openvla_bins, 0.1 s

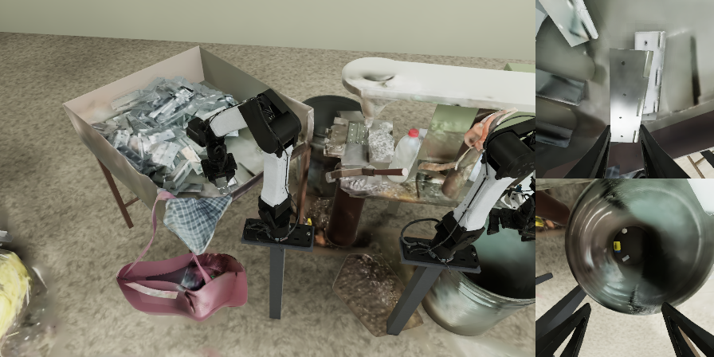R 717 168 1102, 3 59 81, 97 19 -17, 94. L -150 9 1196, 0 61 79, 94 -26 20, 38. Camera 909, 0 -69 -72

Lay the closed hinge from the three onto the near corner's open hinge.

128 128 128 128 128 128 254 128 129 128 128 127 128 0
